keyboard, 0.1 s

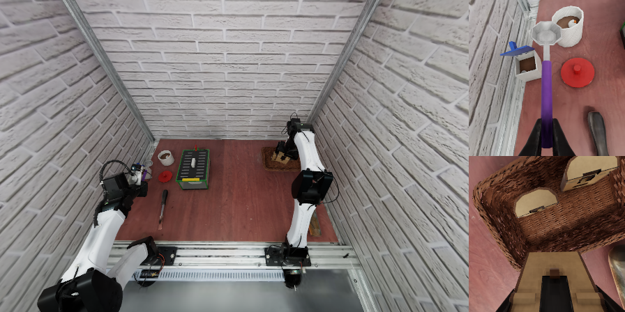R 292 638 511, 1 98 20, 92 6 -39, 72. L -462 657 345, -24 65 72, 96 26 8, 12. Camera 810, 1 78 62, 100 -1 0

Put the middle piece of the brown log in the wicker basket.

R> d6 f2 w5 q1 l1 x6 L> a2 f6 s7 q1 l1 x6
